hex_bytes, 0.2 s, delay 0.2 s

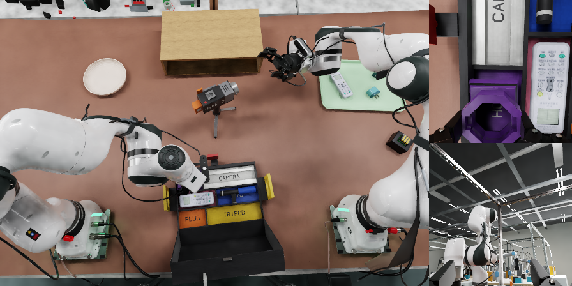R 181 779 570, -77 -50 -39, -45 0 89, 90. L -113 992 194, 1 100 3, 12 3 -99, 69. Camera 1048, 0 94 33, 100 0 0

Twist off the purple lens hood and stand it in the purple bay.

8008008008008008000128027F7808800800800B00
